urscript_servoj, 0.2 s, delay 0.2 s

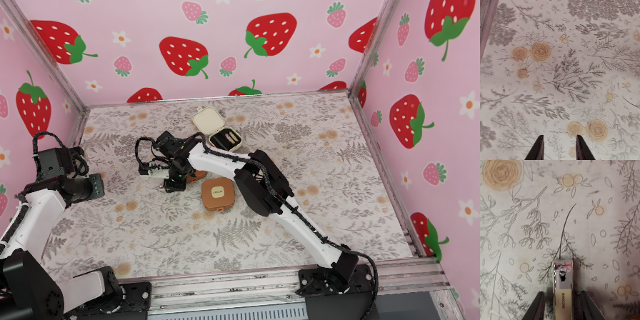R joints 51 147 125 -44 -17 -34, 336 177 20, 2 49 -87, 100 -5 0, 33. L joints 14 70 45 -34 2 3, 291 374 121, 51 9 -86, 18 -98 0, 29. Camera -136 -45 849, 56 -2 -83, -7 -100 -2
servoj([0.8846, 2.5624, 2.1757, -0.7625, -0.2894, -0.5887]) # right
rq_move(163) # right
servoj([0.2522, 1.2238, 0.7794, -0.5879, 0.0266, 0.0580]) # left
rq_move(176) # left

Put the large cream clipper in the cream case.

servoj([0.8846, 2.5624, 2.1729, -0.7608, -0.2899, -0.5887]) # right
rq_move(177) # right
rq_move(175) # left
